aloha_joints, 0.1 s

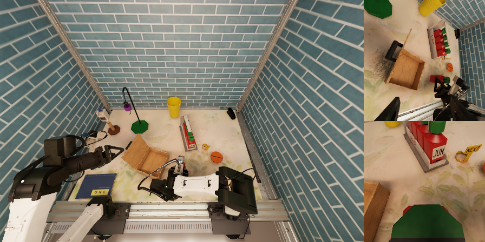R joints 78 99 57 -49 55 92, 194 -60 92, 80 -19 -58, -24 -97 -1, 46. L joints 2 45 67 -69 32 -25, 186 218 295, 59 -52 -62, 0 -77 64, 66. Camera -58 -60 801, 64 -1 -77, -1 -100 1
[0.027, 0.787, 1.169, -1.211, 0.566, -0.433, 0.69, 1.364, 1.728, 0.994, -0.861, 0.960, 1.613, 0.48]

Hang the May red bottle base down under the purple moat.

[-0.203, 0.920, 1.248, -1.135, 0.381, -0.810, 0.69, 1.334, 1.592, 0.919, -0.693, 1.027, 1.321, 0.36]
